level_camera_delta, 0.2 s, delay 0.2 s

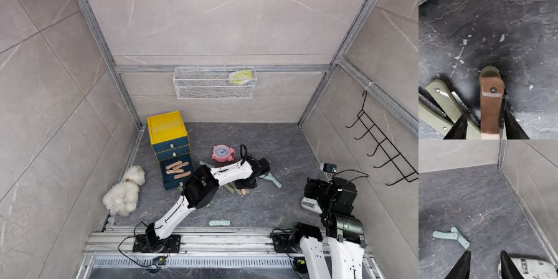R 425 647 324, 22 51 83, 97 0 -26, 33. L 167 850 399, -5 99 15, 100 5 5, 40. Camera 875, -1 76 65, 100 1 0

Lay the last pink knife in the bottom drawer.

R500500500 L502500504501501498501
